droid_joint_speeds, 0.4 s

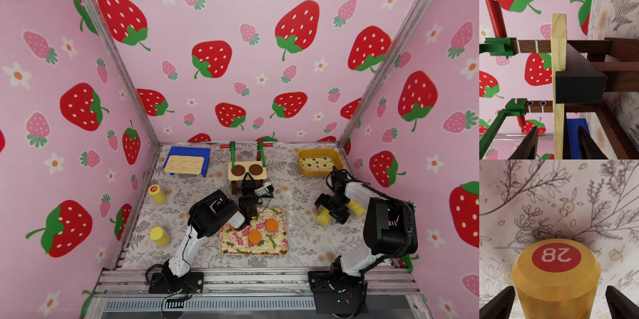R joints -8 95 54 -49 0 37, 264 -346 30, 0 0 -100, -71 -70 0, 94. L joints -49 129 55 74 -51 90, 421 23 108, 100 4 0, 0 0 -100, 42. Camera -116 63 893, 64 0 -77, -1 -100 0

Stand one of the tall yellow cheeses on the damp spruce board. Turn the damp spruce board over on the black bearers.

[0.00, 0.00, 0.00, 0.01, 0.00, 0.00, 0.43, -0.01, 0.00, 0.01, -0.02, -0.02, 0.00, 1.00]
